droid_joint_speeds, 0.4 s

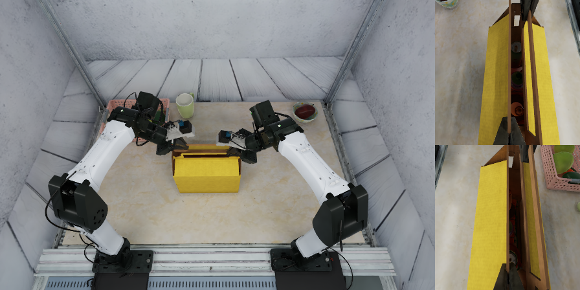R joints 24 90 83 -56 -37 -60, 295 -65 241, 10 70 -71, 99 0 14, 2. L joints -18 97 94 -66 40 66, 321 85 247, 5 -69 -72, -100 -1 -7, 2. Camera -140 -36 950, 55 1 -83, 0 -100 -2

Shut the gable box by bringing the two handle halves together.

[-0.01, 0.01, -0.10, 0.13, 0.00, -0.01, 1.00, 0.01, 0.08, 0.03, -0.07, 0.03, 0.02, 1.00]
